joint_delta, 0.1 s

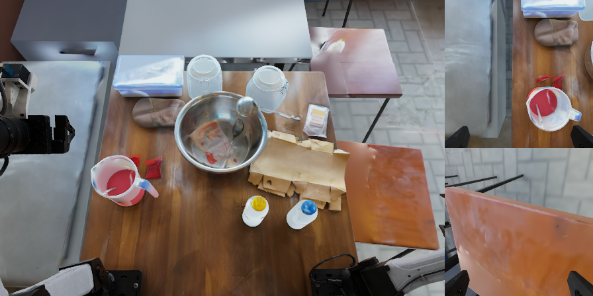R joints -71 128 68 -18 -25 23, 201 -666 -65, 46 -4 -89, -89 1 -46, 93. L joints 13 76 98 -84 6 12, 271 356 325, 48 0 -88, 0 -100 0, 95. Camera -2 24 861, 41 -2 -91, -1 -100 1

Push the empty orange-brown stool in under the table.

R553578655376615573501
